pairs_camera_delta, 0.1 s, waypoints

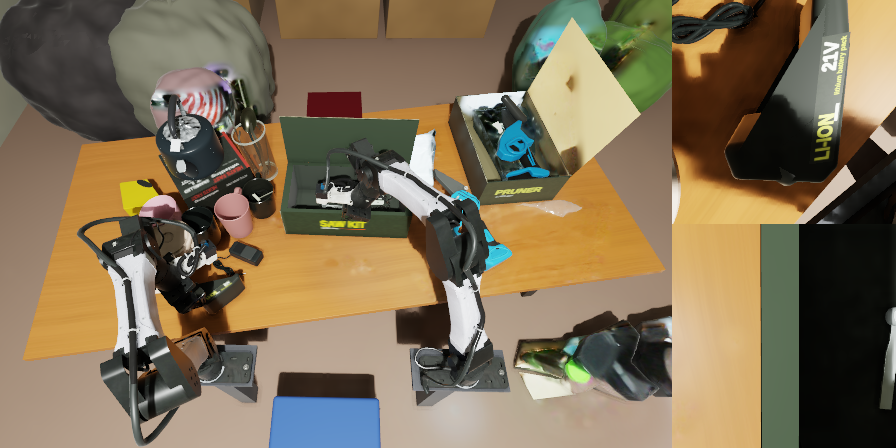R 25 -21 1045, -40 44 80, 6 -86 51, 5. L -343 152 912, 15 41 90, 70 60 -39, 91. Camera 978, -2 -52 -85

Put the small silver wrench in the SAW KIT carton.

R: position x=+26 y=+30 z=-25 rotation rx=+0.3 ry=-2.7 rz=-5.2 grip=-5 | L: position x=+0 y=+0 z=+1 rotation rx=+0.3 ry=+0.2 rz=+0.5 grip=+1
